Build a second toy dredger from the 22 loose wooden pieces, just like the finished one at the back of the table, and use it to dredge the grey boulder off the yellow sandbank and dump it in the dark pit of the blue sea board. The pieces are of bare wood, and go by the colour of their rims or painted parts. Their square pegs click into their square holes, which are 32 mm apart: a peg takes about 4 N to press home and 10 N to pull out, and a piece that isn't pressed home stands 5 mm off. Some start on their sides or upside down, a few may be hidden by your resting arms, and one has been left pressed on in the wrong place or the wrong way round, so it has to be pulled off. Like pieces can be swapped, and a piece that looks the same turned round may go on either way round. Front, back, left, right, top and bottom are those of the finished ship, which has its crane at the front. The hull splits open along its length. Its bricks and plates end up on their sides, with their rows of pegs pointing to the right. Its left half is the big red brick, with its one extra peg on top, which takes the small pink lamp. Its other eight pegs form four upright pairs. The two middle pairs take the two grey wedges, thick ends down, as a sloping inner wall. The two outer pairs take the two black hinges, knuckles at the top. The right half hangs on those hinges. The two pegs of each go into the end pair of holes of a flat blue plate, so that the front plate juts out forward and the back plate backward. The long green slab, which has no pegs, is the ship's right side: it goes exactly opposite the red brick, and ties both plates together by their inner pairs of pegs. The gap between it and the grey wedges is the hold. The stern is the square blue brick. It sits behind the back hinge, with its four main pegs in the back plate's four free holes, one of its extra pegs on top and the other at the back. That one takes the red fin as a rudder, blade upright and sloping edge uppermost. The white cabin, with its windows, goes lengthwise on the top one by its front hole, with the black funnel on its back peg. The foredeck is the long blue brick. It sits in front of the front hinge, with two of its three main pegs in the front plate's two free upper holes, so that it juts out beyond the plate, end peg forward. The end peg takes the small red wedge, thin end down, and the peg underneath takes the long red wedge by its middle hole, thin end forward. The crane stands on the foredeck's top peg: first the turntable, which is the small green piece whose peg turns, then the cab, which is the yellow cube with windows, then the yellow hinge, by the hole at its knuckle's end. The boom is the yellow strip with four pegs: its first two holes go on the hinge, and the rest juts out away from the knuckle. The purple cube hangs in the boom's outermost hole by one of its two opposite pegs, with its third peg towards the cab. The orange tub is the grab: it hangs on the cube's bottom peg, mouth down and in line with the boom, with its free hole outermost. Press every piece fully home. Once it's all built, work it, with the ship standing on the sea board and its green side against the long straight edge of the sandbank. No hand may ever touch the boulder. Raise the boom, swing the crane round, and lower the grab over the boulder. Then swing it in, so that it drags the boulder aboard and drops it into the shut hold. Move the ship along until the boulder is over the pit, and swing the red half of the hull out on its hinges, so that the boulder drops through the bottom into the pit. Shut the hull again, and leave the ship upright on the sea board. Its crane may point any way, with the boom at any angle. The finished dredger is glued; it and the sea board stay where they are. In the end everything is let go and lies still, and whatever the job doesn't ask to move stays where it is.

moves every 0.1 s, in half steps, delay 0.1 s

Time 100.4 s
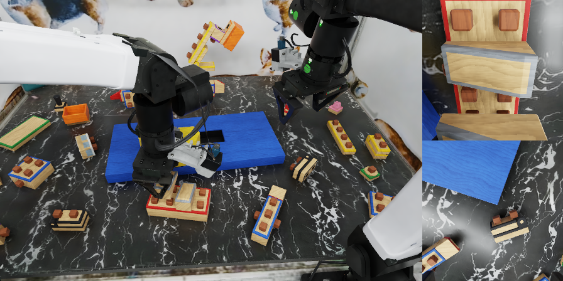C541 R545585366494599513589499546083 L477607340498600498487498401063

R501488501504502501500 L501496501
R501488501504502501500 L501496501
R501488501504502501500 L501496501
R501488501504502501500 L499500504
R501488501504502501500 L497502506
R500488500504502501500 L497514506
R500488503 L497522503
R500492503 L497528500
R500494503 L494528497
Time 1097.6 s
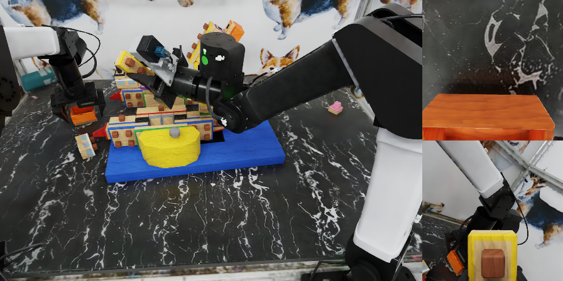C541 R460564378407494537533442574031 L406622414492598517592501538089

hold
L500504500500500500460
L500504500500500500460
L500504500500500500460
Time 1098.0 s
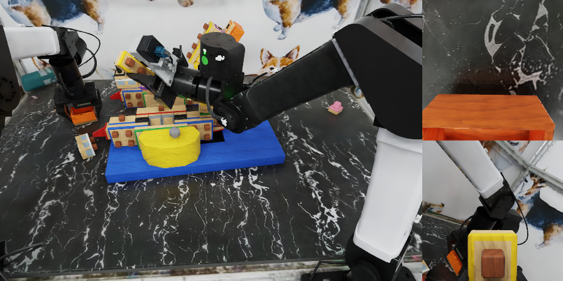C541 R460564378407494537533442574031 L406623414492598517592501538064

L500502500500500500460
L500502500500500500460
L500502500500500500460
hold
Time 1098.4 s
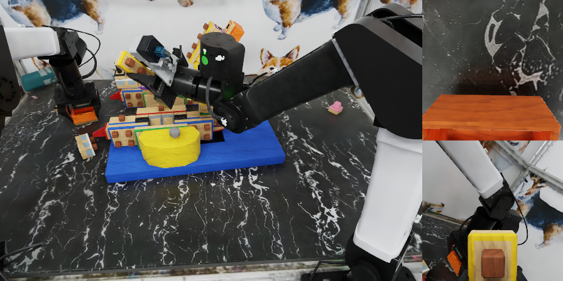C541 R459564378407494537533442574031 L406622414492598517592501538064

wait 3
L500490500
L500478500
R507472504494500500490 L500464500
R513442507487498502490 L499452501
R519414510483498503490 L500442503
R535406504476498505490 L497424500504508499490
R552418503469500506490 L494408494508516497490
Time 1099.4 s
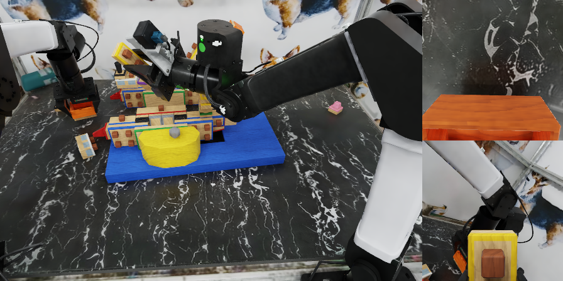C541 R461553379407496537534448579031 L406616415492598518593501537064

R555448500463500503490 L493404493510522498490
R559476499455500501490 L498390490518532498490
R559486496446498501490 L507368496528540497490
R565492493442500502490 L518362495537548497490
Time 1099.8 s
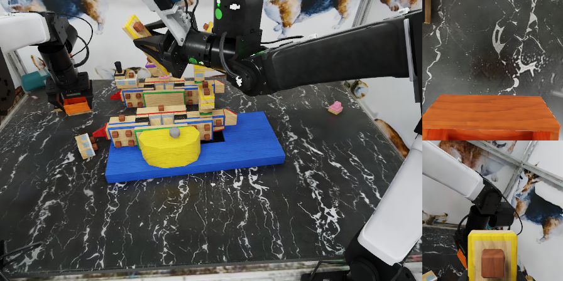C541 R469549380408502538535466587031 L404608412495598521597500524064

R566490489442500505490 L523372500540550496490
R563496486442500505490 L528392502541552498490
R561506483441502504490 L533406506540552499490
R558516481441502504490 L538412509541552501490
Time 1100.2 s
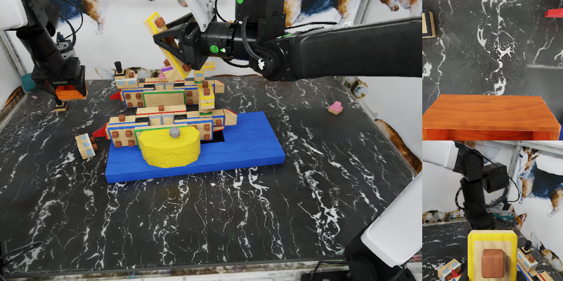C541 R478548380408511538538492592031 L407599410502594534600497502064

R556520479439502502490 L543408511544554501490
R556526476441504504490 L548406510548554502490
R555532475439504502490 L553402512548554502490
R553536471439504502490 L557404510551554502490
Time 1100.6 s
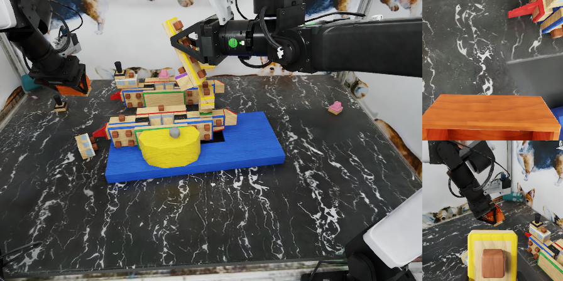C541 R485550379409518538540514590031 L410594409509590543598499482064

R552542469438504501490 L561404512551554502490
R549548467436506503490 L567410506550554503490
R549550464436506503490 L572408506552554503490
R547550462436508503490 L575408503552554503490
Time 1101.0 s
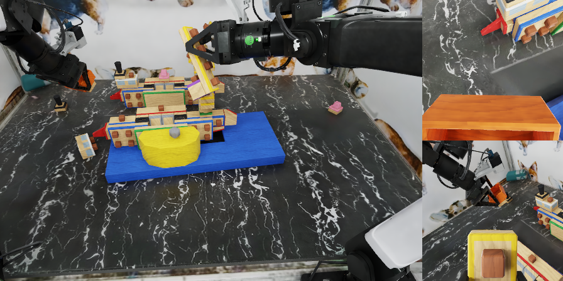C541 R492555376411528535544542579031 L417590407519582554591506459064

R547548462438508504490 L576408501554554505490
R545548460439508502490 L576406501555554503490
R543548458438508504490 L578408497555554503490
R542546457438510504490 L580408491555554503490
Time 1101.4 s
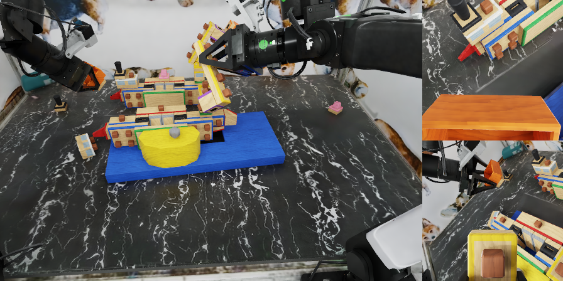C541 R498560373412536532548563562031 L425586405530573561579516441064

R542546454438510504490 L582408490555554503490
R540546453438510504490 L585408484557554502490
R539544451439510505490 L585408482557554502490
R537544450439510505490 L584410476558552503490
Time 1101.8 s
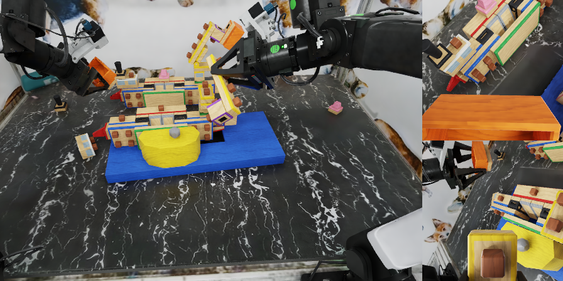C541 R504565369414542527550577539031 L435583402542564565564529429064

R536544448438512507490 L584408476558552503490
R534540447438512507490 L584410470559552502490
R533538446438512507490 L584410467558552500490
R532536444438512507490 L584412462558552500490
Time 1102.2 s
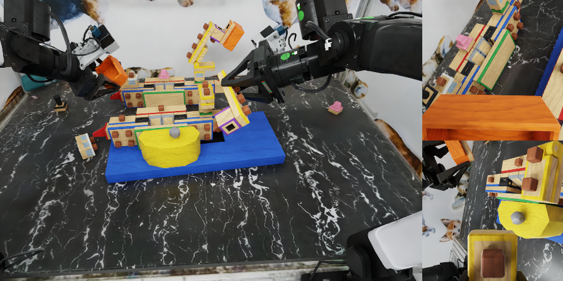C541 R508569366415547523551585516031 L443580398553555565550542424064

R530536443438512507490 L586412457559552499490
R529536441438512507490 L583414452559552499490
R527534440438514507490 L581416448559552499490
R527530440438514510490 L580416443561552498490
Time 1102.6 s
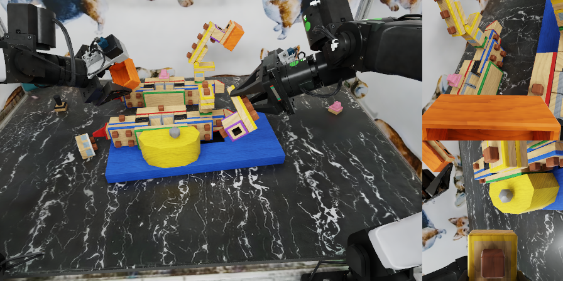C541 R512574360416551516549586486031 L454577391567543561530559425064

R524528440438514510490 L581416439561552498490
R523526439438514510490 L578420434559550496490
R520526439437514511490 L577420429559550496490
R520526439437516511490 L572422425561550495490
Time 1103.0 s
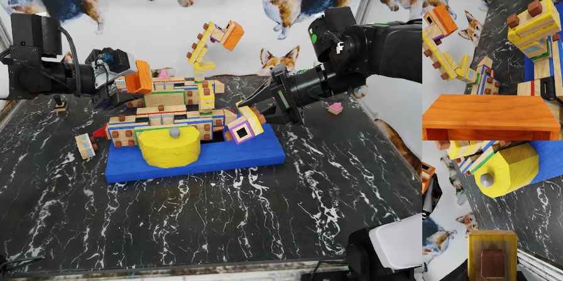C541 R515577356415552511545581463031 L463575384577534554517571432064

R519522437437516511490 L571424424561550495490
R517520439437516511490 L568428418559550493490
R516518437437516511490 L566432414558550492490
R514518439435516512490 L565434410559550490490
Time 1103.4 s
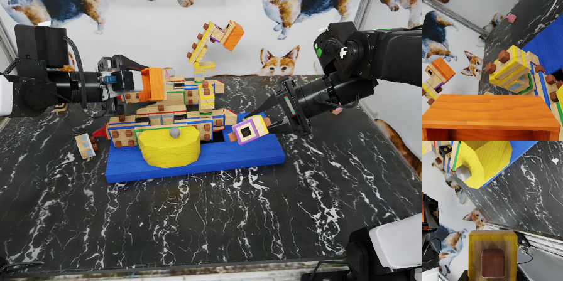C541 R518581351415553505539569439031 L472573374587524542504583445064

R513518438435518512490 L562434407559550490490
R512516439435518512490 L559436404558548489490
R510516440432518513490 L555438403559548488490
R509514442434518514490 L553442399558548486490
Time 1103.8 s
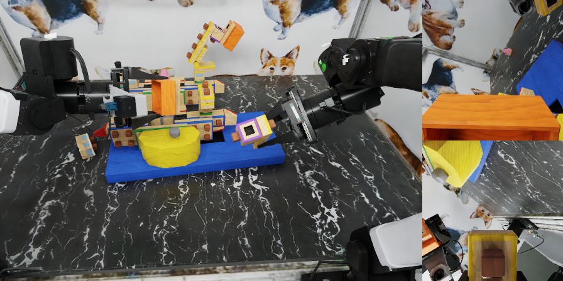C541 R520584346414551500531552421031 L481571362595515527496593462064

R509516442434520514490 L552446397558548486490
R507524443432520513490 L552448397556546485490
R505524446435518512490 L548450404552544484490
R503518453446514512490 L537452422545536485490
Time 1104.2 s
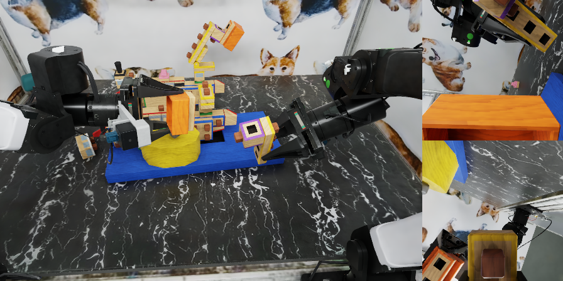C541 R522588341413549495522529407031 L490570348599507507494599485064

R502520458455512512490 L534456439535528487490
R501522462462510511490 L533466451527522490490
R499524463466508512490 L535474458522518491490
R499520469470508510490 L529476467518516493490
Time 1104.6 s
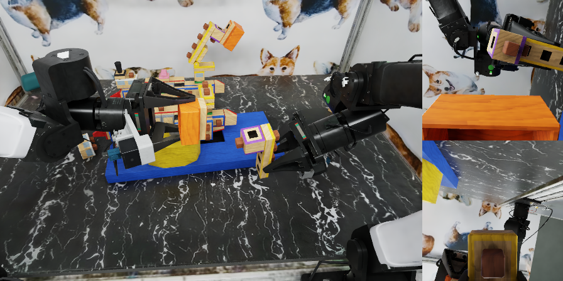C541 R522592338412547492518519403031 L495568342600504499496600495064

R498514473476508510490 L525474474517512491490
R498510476479508510490 L521470478514510491490
R498508476480506512490 L519468480514508491490
R498508476480506512490 L519468480514508491490
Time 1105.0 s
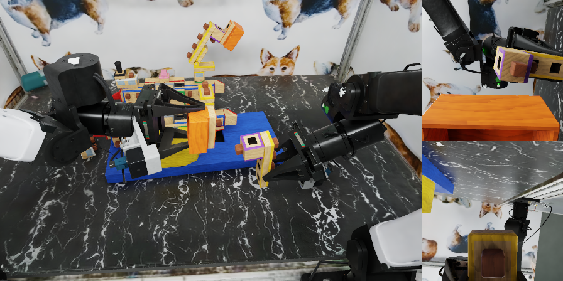C541 R523595337412546492516513402031 L498569339600504494496600498064

R498508476479506510490 L519468483514508491490
R500508477480506509490 L517470486513506493490
R498504479482506510490 L513468490513506493490
R498500479485504510490 L510464493511504491490
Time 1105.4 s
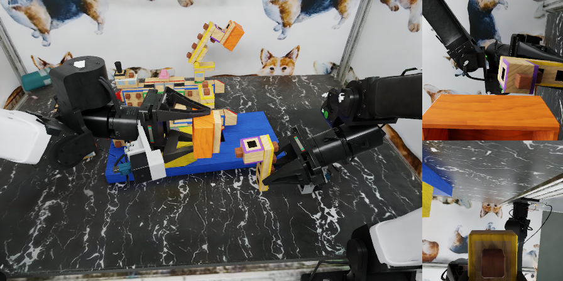C541 R523596336411546492515512402031 L500570337600504492496600500064

R498498479485504510490 L508464494511504491490
R500496480485504510490 L508464494510504493490
R500496480485504510490 L507464493510504493490
R498496479485504510490 L507464493510504493490
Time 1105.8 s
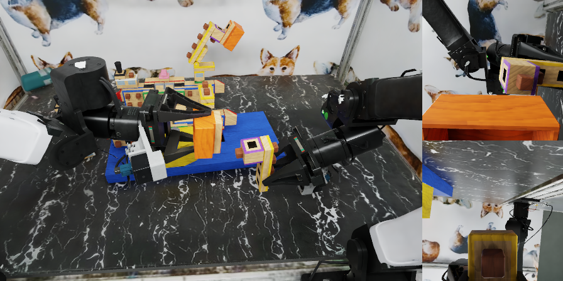C541 R523597336411545492515511402031 L500570337600504492496600501064

R497494477486504509490 L507464493510504493490
R497494477486502509490 L507464493510504493490
R497496477486502509490 L507464493510504493490
R497494477486502509490 L507464493508504491490
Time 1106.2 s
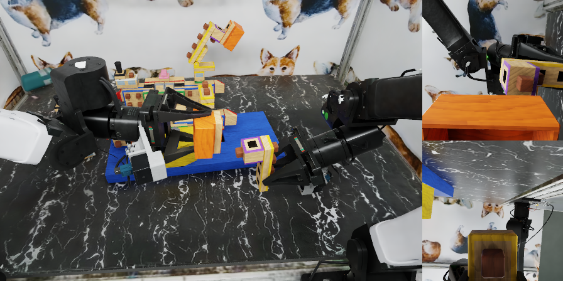C541 R523597336411545492515511402031 L500570337600504492497600501064

R497494477486502509490 L506464494507504493490
R497494477486502509490 L506464494507504493490
R497494477486502509490 L506466494507504493490
R497494477486502509490 L507464493507504493490
R497494477486502509490 L507466493507504493490
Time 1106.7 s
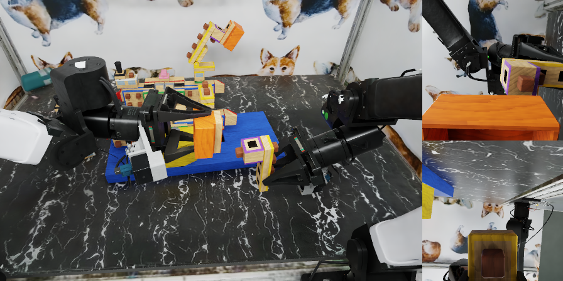C541 R523597336411544492514510402031 L500570337600503492497600501064

R498496479486502509490 L506466494507504493490
R500496483489502506490 L506466494507504493490
R501496490494502503490 L506466494507504493490
R500498494 L506466494507504493490
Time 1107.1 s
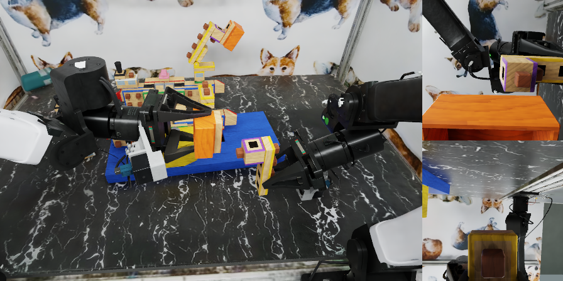C541 R522596334410542490514506401031 L500570337600503492497600501064

R500498494 L506466494507504493490
R501498496 L506468494507504493490
R501498496 L504474493504504496490
R500498497 L501484496
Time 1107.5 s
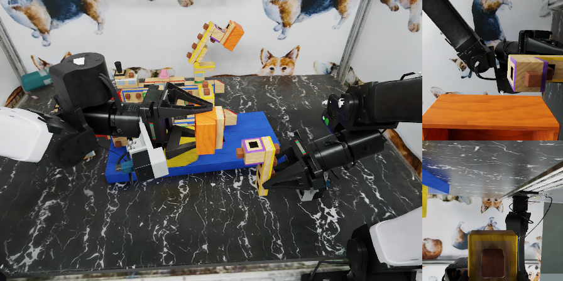C541 R522596334410542490513506401031 L501567337600501492499600504064

R500498497 L500488494
R501498496 L500490494
R501498496 L500492494
R501498496 L500492494
R500498497 L505508486500500497490
R501498496 L510520479500498494490
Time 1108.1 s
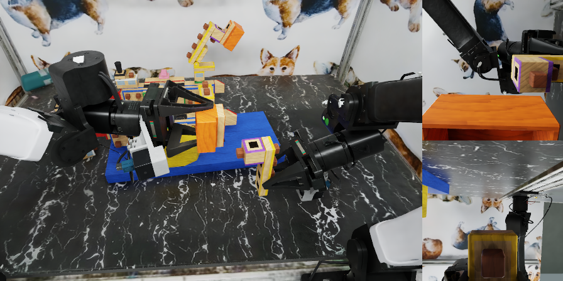C541 R522596334410542490513506401031 L502566336600500491500600506064

L510526479500496494490
L507534484499494496490
L506526491500492494490
L506522491500494494490
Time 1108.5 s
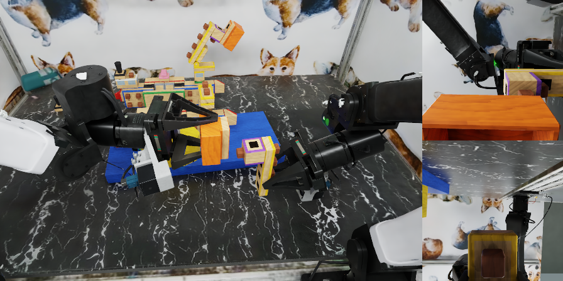C541 R522596334410542490513506401031 L503571333600498491502600506064

L504520493499494496490
L501518493499494496490
L500514494499494496490
L506510497
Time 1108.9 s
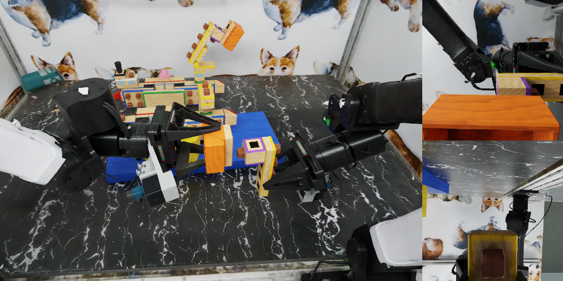C541 R523596334410542490513505401031 L504573332600496493504600507064

L510506501
L509506503
L507504504
L503502506
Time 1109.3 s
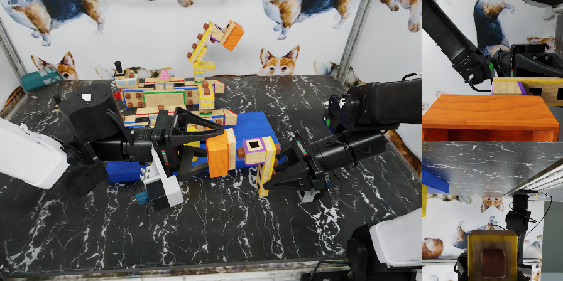C541 R523596334410541490513505401031 L505574331600496493504600506064

L501498504
L501498504
hold
hold
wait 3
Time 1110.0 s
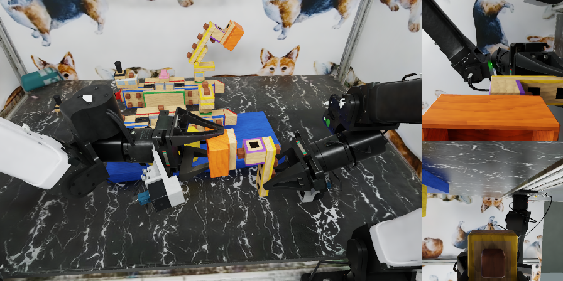C541 R523596334410541490513505401031 L506574332600496494504600506064

hold
hold
hold
hold
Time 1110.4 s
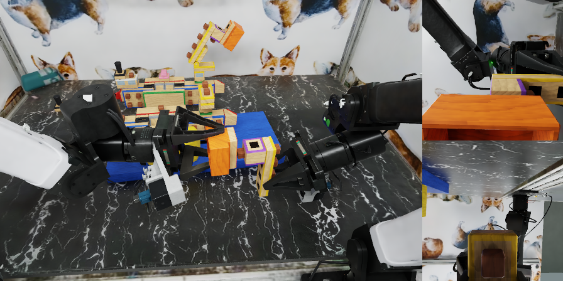C541 R523596334410541490513505401031 L506573332600496495505600506064

hold
L499498499500504500490
L499496499
L497496497
L499500496
L497502494
L499502496
L499502496
L497502497
L497502497
L497502497
L497502494
L499502496
L499502496
L499502496
L499502496
L499502496
L499502496
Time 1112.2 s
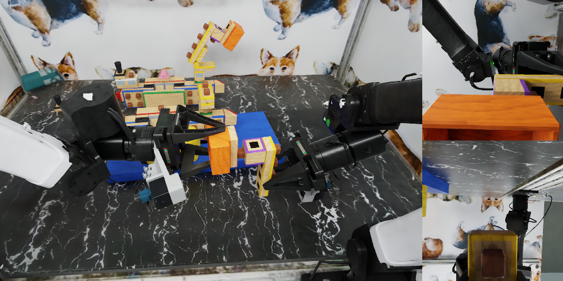C541 R523596334410541490513505401031 L506573332600495494505600506064

hold
hold
hold
hold
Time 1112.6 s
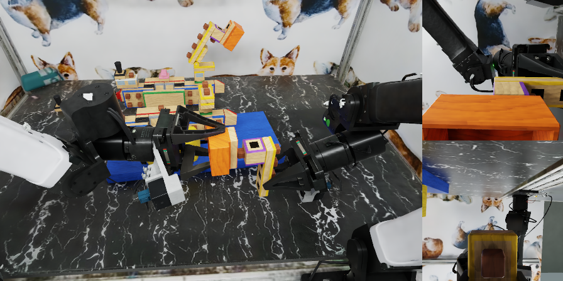C541 R523596334410541490513505401031 L506573331600495493505600506064

hold
L497500503
L497500506499502501490
L497500506
L497500506
L500502503
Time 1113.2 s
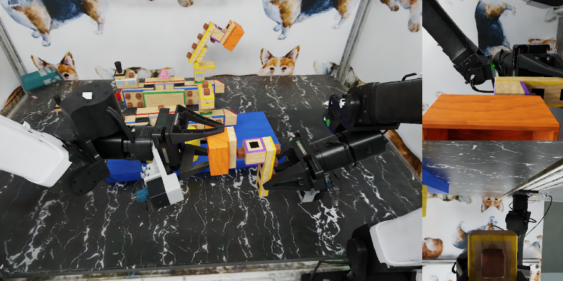C541 R523596334410541490513505401031 L506573332600495492505600506064

L501504504
L501502504
L501502504
L500502506
L500502506
L500502506
L500502506
L500502506
L501502504
L501502504
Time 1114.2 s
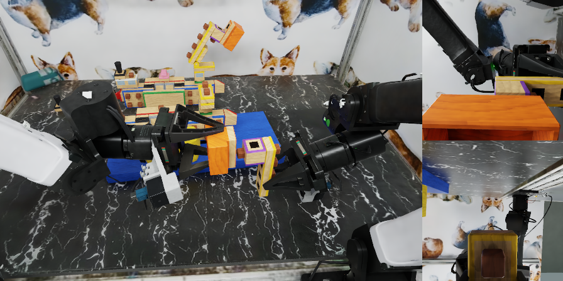C541 R523596334410541490513505401031 L505573332600496492505600506064

L501502501
hold
hold
L500502500
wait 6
L503502500
L504502501
L507502501
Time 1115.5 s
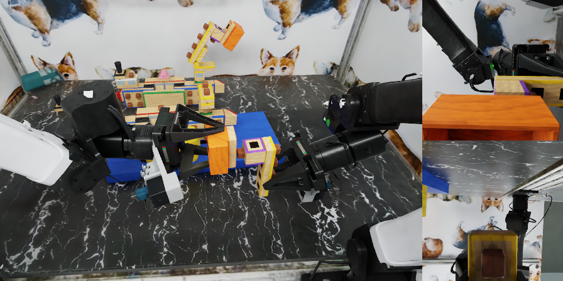C541 R523596334410541490513505401031 L506573332600496492504600505064

L508498500
L507496498
L504494499
L506496500
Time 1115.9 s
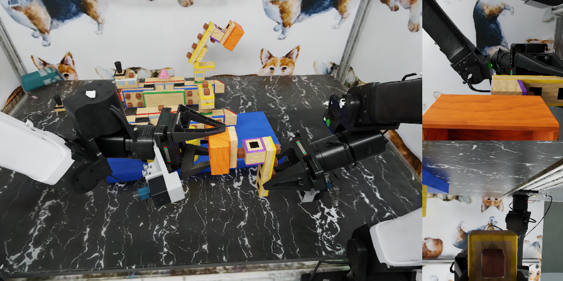C541 R523596334410541490513505401031 L506573332600496492504600505064

L510496501
L513496501
L513496501
L511498500
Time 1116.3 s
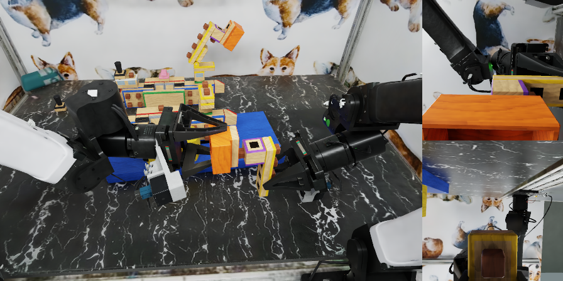C541 R523596334410541490513505401031 L507573333600496491504600505064

L508498500
L506498500
L506498500
L506498500
L504498501
L504498501
L506498500
L504498501
L504498501
L504498501
L506498500
L504498501
L504498501
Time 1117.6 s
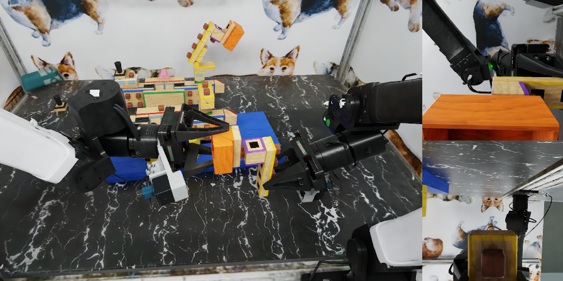C541 R523596334410541490513505401031 L508573333600496491504600505064

L503498500
hold
hold
L503498500
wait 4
